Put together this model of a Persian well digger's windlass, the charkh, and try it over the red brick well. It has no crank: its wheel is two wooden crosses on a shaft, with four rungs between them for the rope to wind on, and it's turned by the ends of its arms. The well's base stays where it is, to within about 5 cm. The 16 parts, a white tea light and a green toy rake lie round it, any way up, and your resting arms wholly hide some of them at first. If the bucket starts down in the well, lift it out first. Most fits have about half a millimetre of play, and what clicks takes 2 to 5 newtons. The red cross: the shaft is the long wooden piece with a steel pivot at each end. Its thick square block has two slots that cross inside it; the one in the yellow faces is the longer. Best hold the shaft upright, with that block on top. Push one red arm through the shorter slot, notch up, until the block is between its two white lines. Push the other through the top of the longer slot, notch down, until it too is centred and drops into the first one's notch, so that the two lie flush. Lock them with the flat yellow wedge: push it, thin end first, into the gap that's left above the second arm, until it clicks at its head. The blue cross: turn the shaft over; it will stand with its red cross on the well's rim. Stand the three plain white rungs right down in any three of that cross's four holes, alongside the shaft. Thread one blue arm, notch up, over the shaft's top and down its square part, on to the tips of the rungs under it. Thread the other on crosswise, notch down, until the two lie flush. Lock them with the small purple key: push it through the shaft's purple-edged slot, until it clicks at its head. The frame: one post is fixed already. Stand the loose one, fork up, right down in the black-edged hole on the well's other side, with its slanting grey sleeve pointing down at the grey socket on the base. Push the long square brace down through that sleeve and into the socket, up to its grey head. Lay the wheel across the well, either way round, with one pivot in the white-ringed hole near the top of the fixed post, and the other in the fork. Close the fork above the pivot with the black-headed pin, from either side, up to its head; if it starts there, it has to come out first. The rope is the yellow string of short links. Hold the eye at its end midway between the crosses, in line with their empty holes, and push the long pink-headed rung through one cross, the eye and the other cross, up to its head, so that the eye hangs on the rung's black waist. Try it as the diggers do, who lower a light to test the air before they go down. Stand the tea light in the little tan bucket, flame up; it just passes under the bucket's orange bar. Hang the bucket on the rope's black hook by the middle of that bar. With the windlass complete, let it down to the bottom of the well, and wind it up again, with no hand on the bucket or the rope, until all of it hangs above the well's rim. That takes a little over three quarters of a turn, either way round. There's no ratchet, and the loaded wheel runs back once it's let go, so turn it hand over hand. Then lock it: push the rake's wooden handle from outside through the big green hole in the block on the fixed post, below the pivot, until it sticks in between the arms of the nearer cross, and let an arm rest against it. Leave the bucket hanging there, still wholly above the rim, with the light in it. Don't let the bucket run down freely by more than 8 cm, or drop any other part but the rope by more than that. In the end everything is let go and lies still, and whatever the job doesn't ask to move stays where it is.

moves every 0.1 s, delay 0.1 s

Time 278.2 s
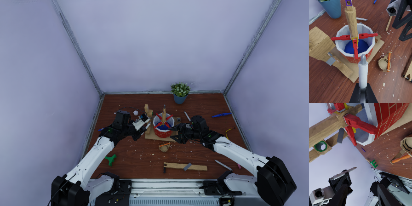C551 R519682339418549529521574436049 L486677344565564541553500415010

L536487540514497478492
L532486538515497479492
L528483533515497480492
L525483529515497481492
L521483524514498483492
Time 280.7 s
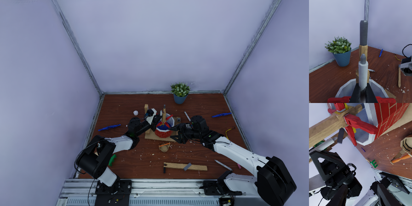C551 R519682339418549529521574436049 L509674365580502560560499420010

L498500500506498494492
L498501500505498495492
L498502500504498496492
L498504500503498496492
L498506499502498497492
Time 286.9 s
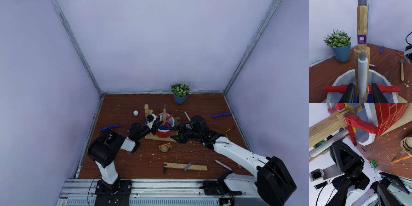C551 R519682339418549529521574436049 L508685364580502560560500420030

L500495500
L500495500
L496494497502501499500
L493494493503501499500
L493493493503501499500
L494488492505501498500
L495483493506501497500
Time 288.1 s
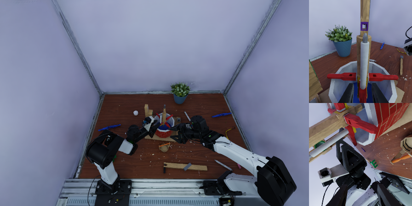C551 R519682339418549529521574436049 L504688361579505561562498421030

L495483494505501498500
L498482496505502497500
L500486497505502498500
L500488497504501498500
L501488497504501498500
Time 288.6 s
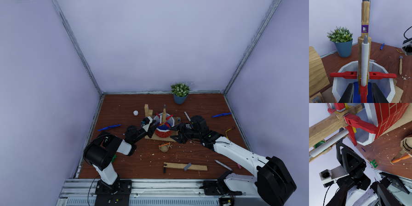C551 R519682339418549529521574436049 L502687360579504561562499421030

L501488497504501498500
L501488498504501498500
L501490498504501499500
L501494499
hold
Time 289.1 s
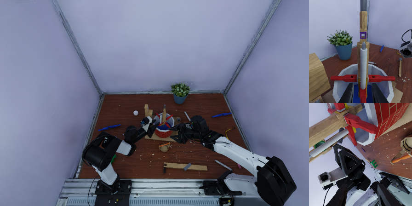C551 R519682339418549529521574436049 L502684360579500561561500421030

hold
hold
hold
R503496503502499498481 L492504496499498502500
R505491505503499495481 L483507492498496503500
R511495511507497490490 L487503488499495504520
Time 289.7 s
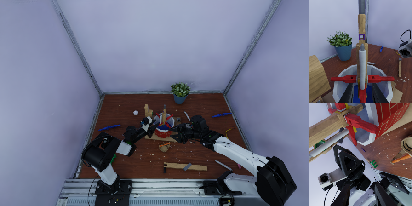C551 R519681340418549529522574437036 L501684359579500561561501421030

R516504514510495486500 L495499489500495505520
R522518516512494481500 L505500493500494507510
R523526516513492479500 L509506496499491509500
R523526517514491478500 L510514498497488512500
R524525519515490479500 L508517500496485514500
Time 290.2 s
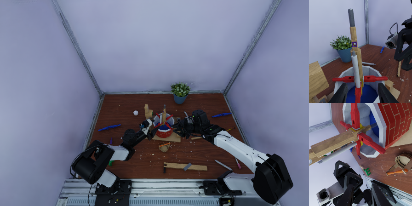C551 R524682347425557533537578450031 L502679353577500564564508423049

R524523520516489479500 L507516498497482516500
R524523521517489479500 L506514498499480518500
R524522521517488479500 L504514496500478520500
R524522522517488479500 L500514496501475521500
R525521523517489479500 L495514494502474522500
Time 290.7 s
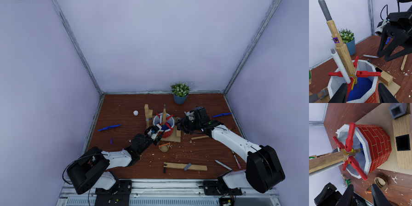C551 R533690356436567537561574471031 L509683347566512574571521433049

R525521524517489480500 L491513493503473523500
R525519525518489480500 L485511495504473523500
R525517527518489480500 L481508496504472523500
R524514530519488480500 L483505498504477519500
R524512532520488480500 L488503498503483515500
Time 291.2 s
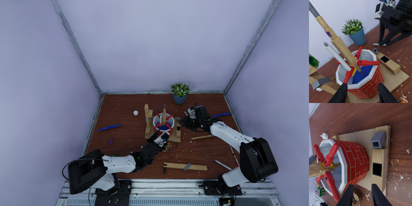C551 R543698365448574543580560493031 L510685341543521588577542452049

R525512533520489480500 L490504501502488510500
R525512533520489480500 L493504502501492507500
R526512534519490479500 L495504503500494505500
R526512535519490479500 L498504502499496505500
R526513536519491479500 L500504502499497504500
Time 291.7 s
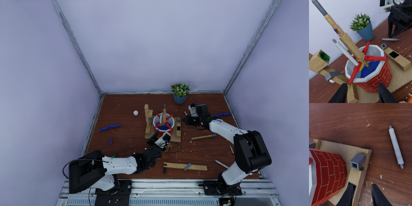C551 R552705376460576552591538515031 L507685341532521592578550462049

R525512534518491479500 L501504501499498503500
R519508526514493484500 L500504501499498502500
R515507523513495487500 L500504500
R513506522512496489500 L500502501
R512508520510497490500
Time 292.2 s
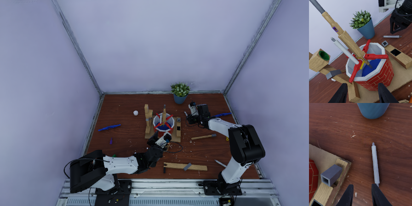C551 R560710385471574561595515528031 L507686341529523593577552463049

R512510517508497491500
R508506512506499494500
R506506509504499496500
R504506507503500498500
R503509507502500498500
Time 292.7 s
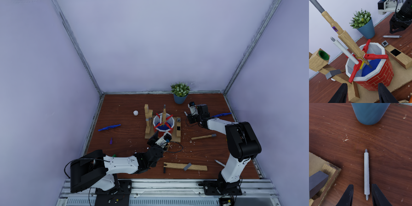C551 R562713390475572565594504533031 L507686341529523593577552463049

R504510506
R504510506
R504509507502501499500
R503506506
R502503504
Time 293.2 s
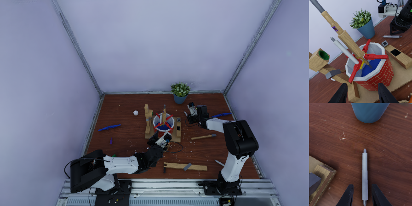C551 R563716391476572565594501533031 L507686341529523593577552463049

R502501503
R502501502
R502502502
R502502501
R502502501
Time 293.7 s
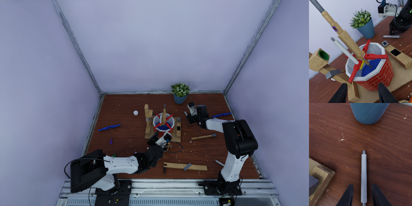C551 R563716392476571567594501533031 L507686341529523593577552463049

R502503500
R501503499
R501502499
R500502499
R500502499
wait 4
R499506504
R498511508500501501500
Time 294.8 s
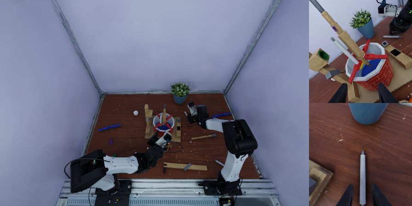C551 R563717393476570567594500533031 L507686341529523593577552463049

R498512510
R497507512
R497499514504500502500
R496496515504500502500
R497495512503500502500
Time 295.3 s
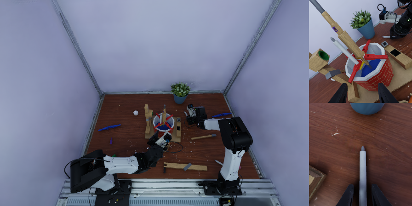C551 R563724394477572565595501532031 L507686341529523593577551463049

R497496510
R498498508
R498501508
R498502507
R498502505
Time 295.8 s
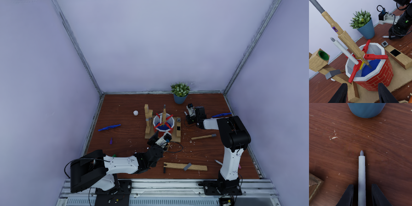C551 R563724396477570567595501532031 L507686341529523593577551463049

R499501503
R499502502
R499502501
R499502501
hold
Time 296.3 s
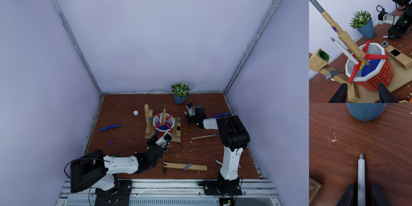C551 R563724397476569568595501532031 L507686341529523593577551463049

R500502499
R500502498
R500502498
R500502498
R500502498
R500502498
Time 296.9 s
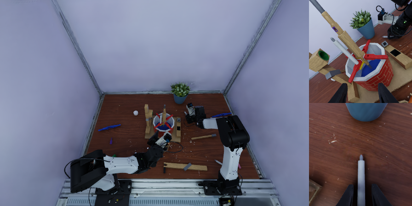C551 R563724398476570568595502532031 L507686341529523593577551463049

R500502498
R500501498499500500469
R500502498499500500469
R501502498499500499489
R501501499499500499490
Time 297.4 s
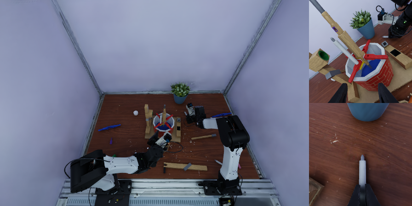C551 R562724398475570567595503532010 L507686341529523593577551463049

R501501499499500499490
R501501499499500499490
R501493498
R502485498
R502477498
R501468500501501500490
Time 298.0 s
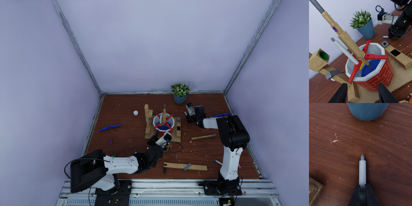C551 R562724397476571566595503532010 L507686341529523593577551463049

R501469503503501500490
R499471507506500501490
R498473510507500502490
R498473511508500502490
R497472512509500502490
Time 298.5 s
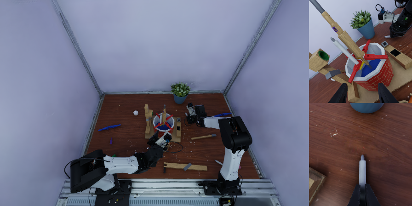C551 R563723394477576561595503531010 L507686341529523593577551463049

R497471513509500502490
R497474513509500502490
R498480511507500502490
R498490507505500501490
R499496503
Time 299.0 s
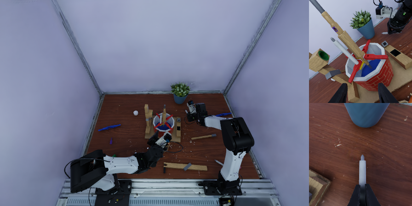C551 R563717397476571566595502532010 L507686341529523593577551463049

R500499502
hold
hold
R500502499
R500502498
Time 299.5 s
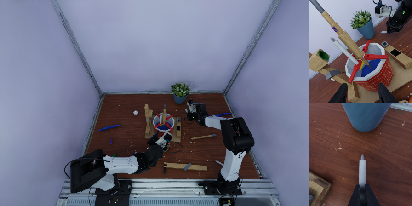C551 R562716398476570568595502532010 L507686341529523593577551463049

R500503498
R500503498
R500502498
R500502498
R500503498
R502500495496501501490
R504498492493502503490
R507495490490504504490
R509491491490505505490
R509486495491505506490
R509484497492505507490
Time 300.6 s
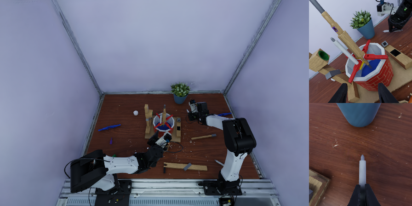C551 R565715396478573564596506526010 L507686341529523593577551463049

R510485494490506508490
R510487489487506509490
R510487485485507511490
R510487482483508512490
R509486480482509512490
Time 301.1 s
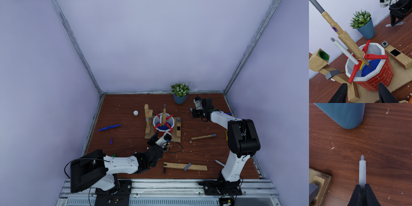C551 R571709395477577559597518515010 L507686341529523593577551463049

R508485478481509513490
R506484476480510513490
R505483475480510513490
R503481474480510513490
R501479473480510514490
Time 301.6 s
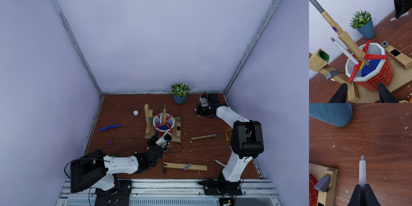C551 R576702391473584548595532497010 L507686341529523593577551463049

R499477473480510514490
R497475472480510514490
R495473472480510514490
R493472471480510514490
R489470472480510514490
